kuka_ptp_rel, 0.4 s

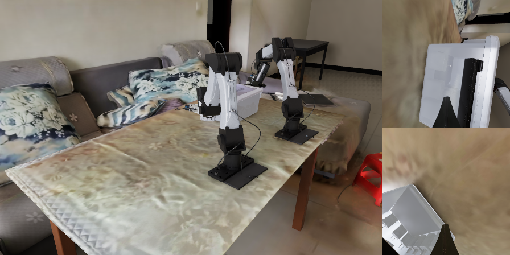R joints -39 126 103 -71 -24 -4, 364 -434 67, 21 34 -92, -53 -75 -40, 0. L joints -28 106 34 51 30 -78, 339 -45 78, 48 -82 -32, 15 -28 95, 0. Camera -533 988 553, 64 -66 -39, -71 -70 0

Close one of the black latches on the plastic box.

R: PTP_REL {A1 0.06, A2 0.50, A3 0.74, A4 0.20, A5 0.06, A6 0.19}
L: PTP_REL {A1 -0.14, A2 -0.08, A3 -0.77, A4 0.69, A5 -0.15, A6 -0.07}
